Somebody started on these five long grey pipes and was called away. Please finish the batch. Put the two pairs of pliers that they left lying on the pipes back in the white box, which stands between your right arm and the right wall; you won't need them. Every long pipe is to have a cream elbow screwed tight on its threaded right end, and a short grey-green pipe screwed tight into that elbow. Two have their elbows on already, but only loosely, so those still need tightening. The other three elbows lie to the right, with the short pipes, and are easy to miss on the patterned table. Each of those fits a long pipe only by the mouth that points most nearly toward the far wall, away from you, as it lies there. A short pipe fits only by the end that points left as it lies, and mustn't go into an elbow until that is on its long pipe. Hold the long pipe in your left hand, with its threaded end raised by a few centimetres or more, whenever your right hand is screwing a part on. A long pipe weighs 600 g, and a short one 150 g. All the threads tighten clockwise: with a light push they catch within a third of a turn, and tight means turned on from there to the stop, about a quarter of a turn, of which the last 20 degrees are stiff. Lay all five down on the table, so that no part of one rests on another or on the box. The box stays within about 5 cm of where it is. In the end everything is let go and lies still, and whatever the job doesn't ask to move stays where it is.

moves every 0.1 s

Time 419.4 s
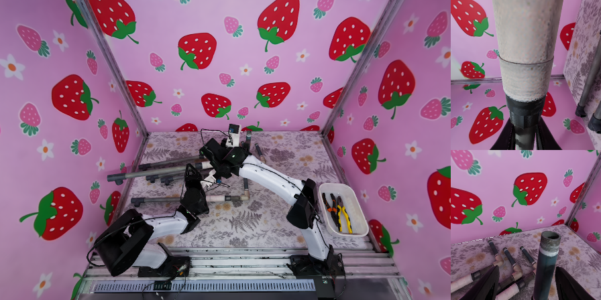C550 R514648387542522588591489460062 L457668368468495594489599502021

R499498496 L498495499503499496490
R499497497 L498495499503499496490
R499497497 L498495499503499496490
R498498497 L498495499503499496490
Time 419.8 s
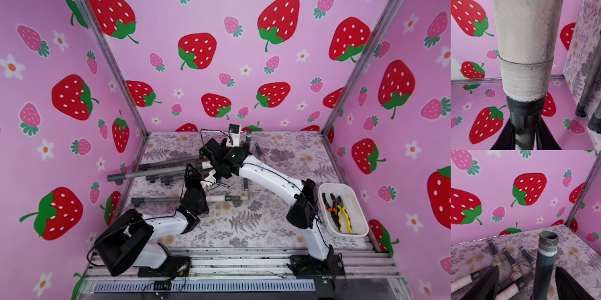C550 R514647387542522588591489459062 L457667368468494594489599502021

R498498498 L498495499503499496490
R499499498 L498496499503499497490
L498497499502499498490
hold
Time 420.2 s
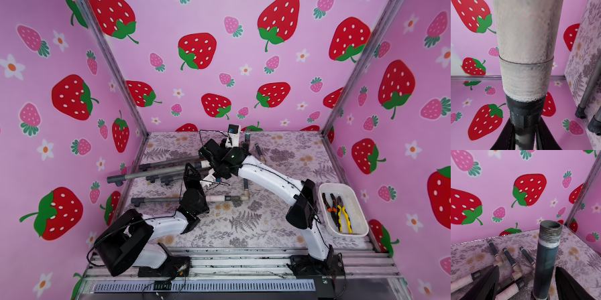C550 R513647386542521588591488459062 L456666368467493594493600505021

hold
L500502501
L501503501
L501503501
L502503501
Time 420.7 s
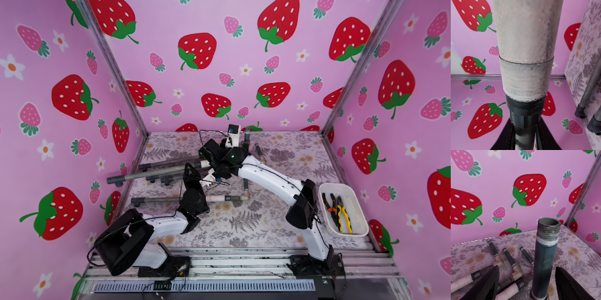C550 R513647386542521588591488459062 L456666368466492594493600506021

L501502501
hold
hold
hold
R506500487498497501530 L505508494493501500490
